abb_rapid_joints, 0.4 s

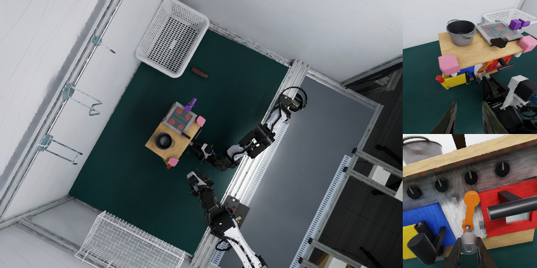R joints 68 136 64 73 75 13, 325 59 93, 99 -12 2, -11 -96 -26, 20. L joints -29 46 41 -26 -1 -4, 259 167 225, 77 -39 -50, -45 -89 0, 35. Camera 286 43 1378, 2 -4 -100, -89 -46 0
T_ROB_R: MoveAbsJ [67.7,135.8,63.7,73.0,75.0,13.3], vmax, fine, tool0;
T_ROB_R: g_MoveTo 20.5;
T_ROB_L: MoveAbsJ [-28.9,46.1,41.2,-25.6,-1.4,-3.6], vmax, fine, tool0;
T_ROB_L: g_MoveTo 35.4;

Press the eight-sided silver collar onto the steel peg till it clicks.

T_ROB_R: MoveAbsJ [67.2,136.5,64.9,72.6,74.5,13.3], vmax, fine, tool0;
T_ROB_R: g_MoveTo 0.0;
T_ROB_L: g_MoveTo 36.0;
